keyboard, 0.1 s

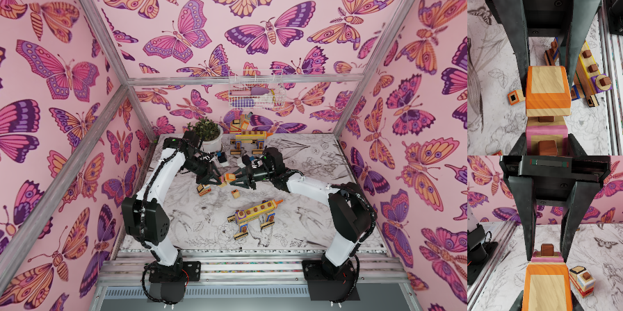R -16 686 415, -98 17 -11, -10 10 99, 31. L -69 678 412, 69 72 -8, 6 -16 -99, 31. Camera 908, -1 79 62, 100 2 0

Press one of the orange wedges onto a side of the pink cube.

R> x31 L> x31
